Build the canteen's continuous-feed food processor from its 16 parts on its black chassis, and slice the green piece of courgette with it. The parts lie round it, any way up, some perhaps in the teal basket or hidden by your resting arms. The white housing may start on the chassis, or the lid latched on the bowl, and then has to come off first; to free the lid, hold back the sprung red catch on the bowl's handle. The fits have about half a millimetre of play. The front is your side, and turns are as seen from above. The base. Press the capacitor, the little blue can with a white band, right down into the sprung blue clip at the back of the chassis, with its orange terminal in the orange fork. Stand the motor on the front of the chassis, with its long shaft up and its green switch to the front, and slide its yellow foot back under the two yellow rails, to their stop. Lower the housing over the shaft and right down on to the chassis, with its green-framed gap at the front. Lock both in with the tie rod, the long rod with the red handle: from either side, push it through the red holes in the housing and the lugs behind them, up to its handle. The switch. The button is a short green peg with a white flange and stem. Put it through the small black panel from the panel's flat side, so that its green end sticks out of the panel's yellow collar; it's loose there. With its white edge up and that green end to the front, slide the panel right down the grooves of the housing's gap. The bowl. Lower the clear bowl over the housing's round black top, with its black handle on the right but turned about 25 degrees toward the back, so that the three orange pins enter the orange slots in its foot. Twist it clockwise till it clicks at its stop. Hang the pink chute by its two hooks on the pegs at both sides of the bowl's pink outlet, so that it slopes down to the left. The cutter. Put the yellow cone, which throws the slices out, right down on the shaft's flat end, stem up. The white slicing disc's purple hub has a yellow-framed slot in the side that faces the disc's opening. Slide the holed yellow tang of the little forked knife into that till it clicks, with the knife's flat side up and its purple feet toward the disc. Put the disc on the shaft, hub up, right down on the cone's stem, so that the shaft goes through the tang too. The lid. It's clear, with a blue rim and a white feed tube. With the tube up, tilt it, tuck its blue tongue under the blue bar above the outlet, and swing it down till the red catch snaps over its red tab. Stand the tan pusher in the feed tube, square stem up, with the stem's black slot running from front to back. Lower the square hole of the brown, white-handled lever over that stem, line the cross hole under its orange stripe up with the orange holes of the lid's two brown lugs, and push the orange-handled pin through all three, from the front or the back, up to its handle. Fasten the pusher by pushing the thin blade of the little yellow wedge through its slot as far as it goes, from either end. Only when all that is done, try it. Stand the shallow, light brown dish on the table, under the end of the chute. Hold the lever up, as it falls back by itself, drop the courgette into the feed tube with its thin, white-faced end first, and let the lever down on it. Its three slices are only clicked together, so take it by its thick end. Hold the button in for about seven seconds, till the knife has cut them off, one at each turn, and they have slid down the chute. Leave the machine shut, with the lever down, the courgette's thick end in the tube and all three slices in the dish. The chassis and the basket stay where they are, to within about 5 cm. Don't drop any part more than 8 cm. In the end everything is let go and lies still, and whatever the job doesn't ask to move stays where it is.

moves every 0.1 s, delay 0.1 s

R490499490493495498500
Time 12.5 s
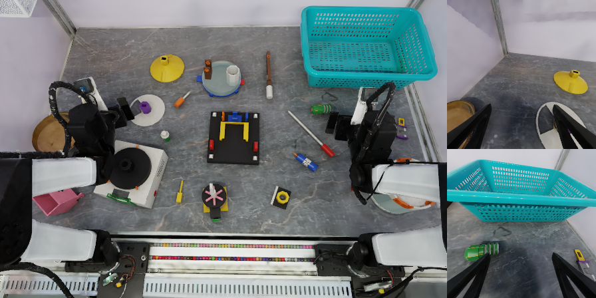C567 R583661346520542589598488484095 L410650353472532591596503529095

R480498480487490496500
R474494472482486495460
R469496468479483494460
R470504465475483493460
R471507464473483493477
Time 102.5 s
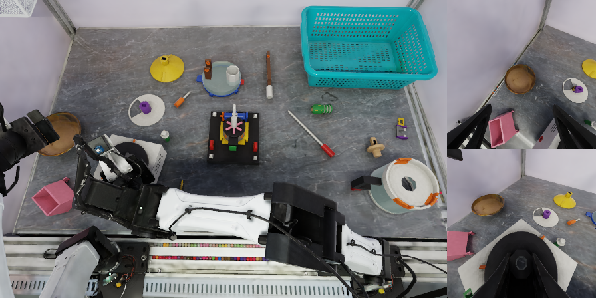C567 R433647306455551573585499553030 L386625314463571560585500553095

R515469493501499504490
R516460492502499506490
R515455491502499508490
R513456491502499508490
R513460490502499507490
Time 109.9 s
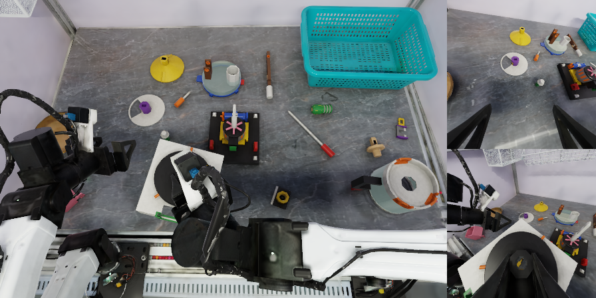C567 R475620289445536575582512555030 L429645318528563573596479481095

R517489498 L539506504505519494500
R515491498 L535506503505517495500
R522484496500501497490 L535504502505517494500
R529477495500501497490 L535504502505517494500
R531472494500500497490 L535502502505517494500
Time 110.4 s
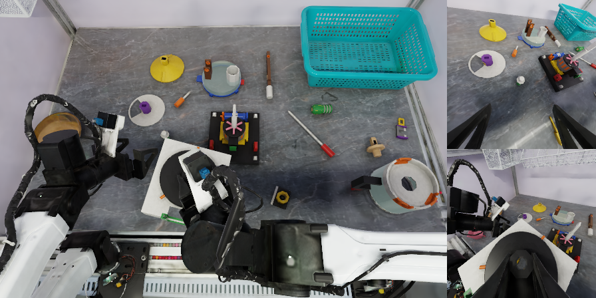C567 R480617288445537575582512555030 L442650317547559566588474461095

R530469508501500497490 L535501502505516494500
R526471523501499496490 L534500501505516494500
R524476532500497493490 L536500501505516494500
R518484527500497493490 L527499501504512494500
R511486525500494494490 L526498501503512494500
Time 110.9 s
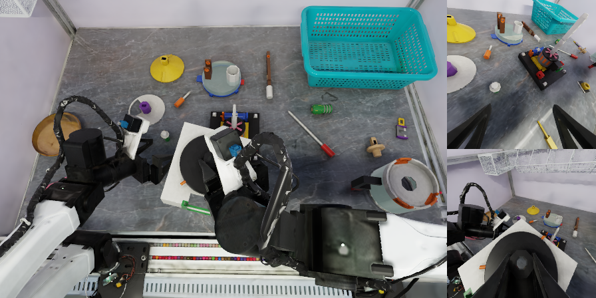C567 R491607294446538575583510554030 L456653316563554556577471442095

R507489527499492494490 L526497500503512494500
R506489535499491495490 L531499498503514494500
R505487527500493497490 L525497499503511495500
R500488524500491497490 L515495501502506496500
R497489526500490497490 L507495501502503497500
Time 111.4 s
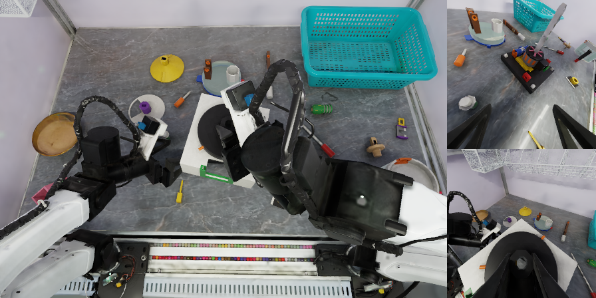C567 R497605308448543574583506555030 L465655315572550548566470431095

R498490536500490497490 L504497501500502497500
R498493530500492498490 L503498500500502497500
R495495527500490498490 L503499499
R493494528501489498490 L502500499
R492493536501489499490 L502501499
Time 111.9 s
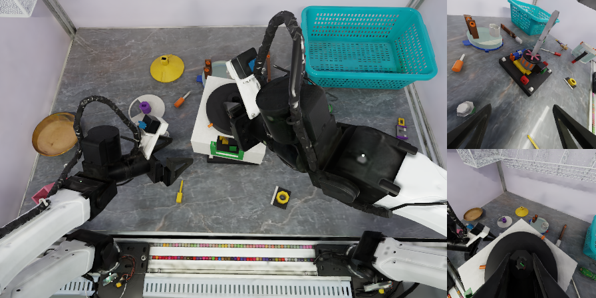C567 R500606321447548570581503559030 L466653316574548547564470430095

R494491529502492500490
R492498526502490499490
R491502526502488498490
R490509521502489500490
R492514515503492502490
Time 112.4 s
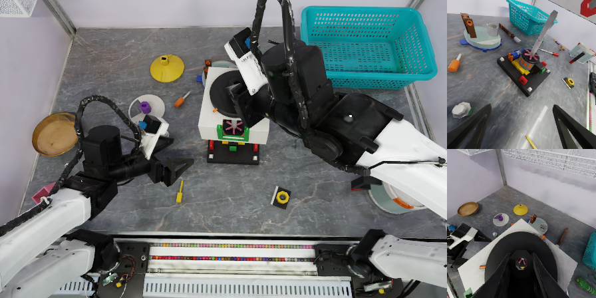C567 R501611333447554565578500563030 L467653315575547546563469429095

R491507504504493503490
R491510500503494503490
R492509500503495503490
R493510501503496504490
R493510501503496503490
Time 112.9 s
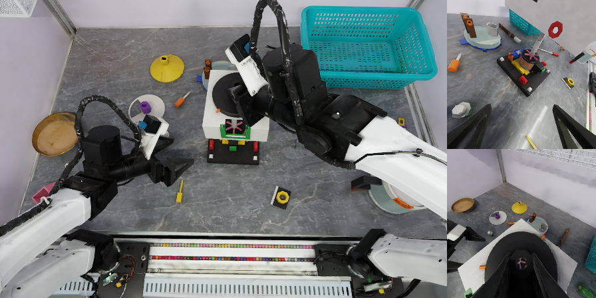C567 R501617336446554564576499565030 L467653315575547546563468429095

R493505502503497503490
R493501502503497504490
R493502502503497504490
R494505501502497503490
R494507501501497502490
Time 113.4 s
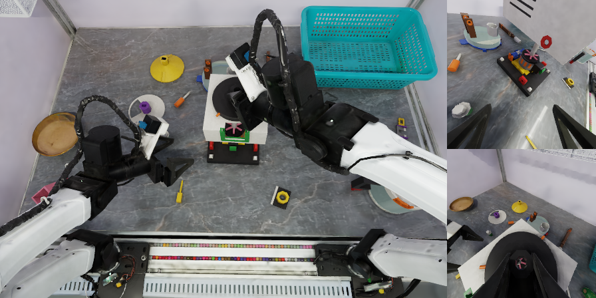C567 R501621336445553565576499565030 L467653315575547546563468429095

R494506501501497502490
R494504501501497502490
R494504501501497502490
R494503501501497502490
R494502501501497502490
